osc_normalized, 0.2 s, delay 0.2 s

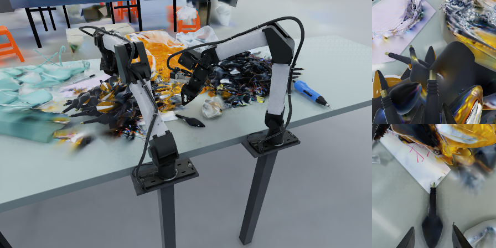R 284 35 104, 30 28 -91, 64 -76 -2, 42. L 564 282 148, 51 -15 -85, -33 -94 -3, 20. Camera -594 414 678, 74 -32 -59, -39 -92 1

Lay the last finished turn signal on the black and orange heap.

[0.002, 0.003, 0.000, 0.005, 0.005, 0.001, 0.07, 0.001, -0.003, 0.002, 0.000, 0.000, 0.000, 1.00]
